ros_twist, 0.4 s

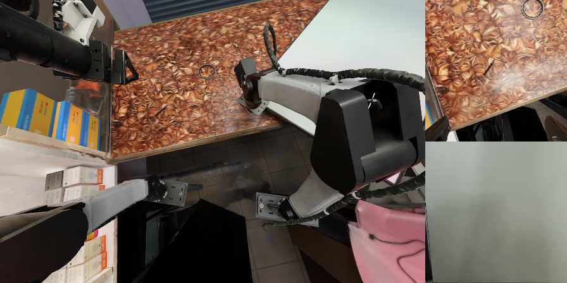R 387 -99 30, 33 -18 -93, -55 -83 -4, 0. L 273 279 306, 46 1 -89, -1 -100 -2, 93. Camera 53 1 559, 29 9 -95, 13 -99 -6

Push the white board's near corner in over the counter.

right_twist: {linear: {x: -0.002, y: 0.004, z: 0.000}, angular: {x: 0.00, y: 0.00, z: 0.01}}
right_gripper: {position: 0.000}
left_twist: {linear: {x: 0.004, y: -0.003, z: -0.004}, angular: {x: 0.00, y: 0.00, z: 0.00}}
left_gripper: {position: 0.093}
